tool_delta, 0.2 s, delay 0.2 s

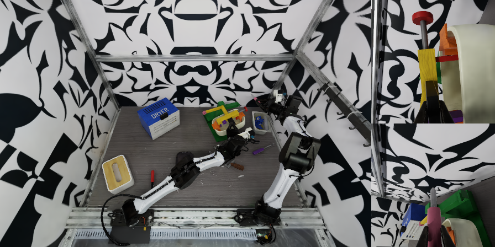R 434 651 683, -62 21 75, 48 86 15, 16. L 281 744 579, 10 -1 100, 28 96 -2, 15. Camera 894, 0 78 62, 100 0 0

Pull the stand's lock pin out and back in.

R500500500500500500484 L507500505500506559496
